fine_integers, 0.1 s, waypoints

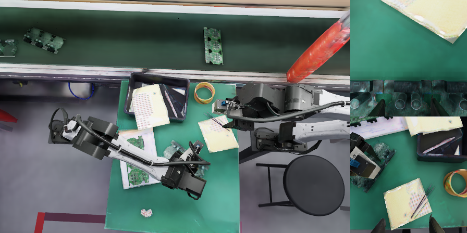R 30 -149 202, 2 56 -83, 100 -3 0, 47. L -85 -33 22, 44 -27 -85, -58 -81 -5, 49. Camera -198 13 962, 29 1 -96, 4 -100 0
2953,-14893,20212,-19186,-18543,-5870,4696,-8468,-3258,2248,27654,-9124,7927,4867

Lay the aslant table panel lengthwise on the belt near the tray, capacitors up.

2980,-14865,20105,-19147,-18560,-5898,4728,-8415,-3349,2345,27721,-9161,7988,4886
